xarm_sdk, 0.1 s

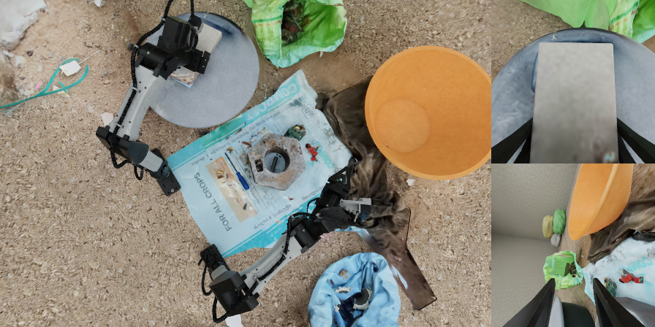R 540 -141 281, 89 40 -22, -9 -32 -94, 52. L 346 452 277, 45 34 -83, 54 -84 -4, 91. Camera 243 -34 1121, 6 10 -99, 85 -53 0
right.set_servo_cartesian([539.6, -141.0, 280.6, -103.1, -14.4, -62.7])
right.set_gripper_position(466)
left.set_servo_cartesian([346.0, 452.0, 276.6, -177.0, -34.2, 31.1])
left.set_gripper_position(827)

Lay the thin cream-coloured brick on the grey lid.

right.set_servo_cartesian([539.6, -141.0, 280.9, -103.0, -14.5, -62.7])
right.set_gripper_position(468)
left.set_servo_cartesian([337.1, 433.1, 274.5, -180.2, -33.2, 30.8])
left.set_gripper_position(460)
